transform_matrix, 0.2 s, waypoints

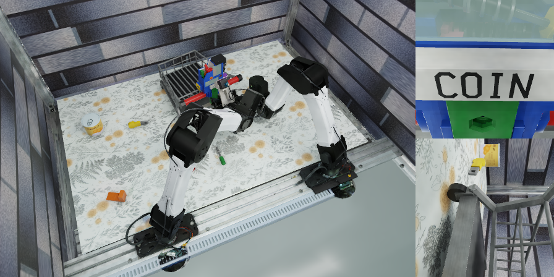R 393 -29 64, 28 95 -11, 7 10 99, 38. L 372 -23 129, 94 17 -29, 18 -98 0, 24. Camera -344 303 955, 55 -22 -81, -38 -92 0
right matrix: -0.957 0.067 0.284 0.393 0.289 0.097 0.952 -0.029 0.036 0.993 -0.112 0.064; gripper: 0.038
left matrix: 0.288 0.180 0.941 0.372 0.055 -0.984 0.171 -0.023 0.956 0.003 -0.293 0.129; gripper: 0.024

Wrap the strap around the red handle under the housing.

right matrix: -0.957 0.066 0.284 0.393 0.289 0.097 0.952 -0.029 0.036 0.993 -0.112 0.064; gripper: 0.039
left matrix: 0.287 0.180 0.941 0.372 0.056 -0.984 0.171 -0.023 0.956 0.003 -0.293 0.129; gripper: 0.014
